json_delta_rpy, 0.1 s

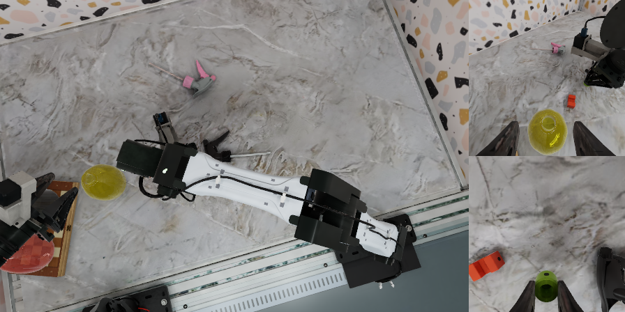R 308 98 50, 31 5 -95, 9 -100 -3, 23. L 291 311 187, 62 -64 -44, -71 -70 1, 53. Camera 155 0 764, 17 -4 -98, -27 -96 0

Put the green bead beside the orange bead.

{"right": {"position": {"x": 0.0, "y": 0.1, "z": -1.1}, "grip": 0.18}}
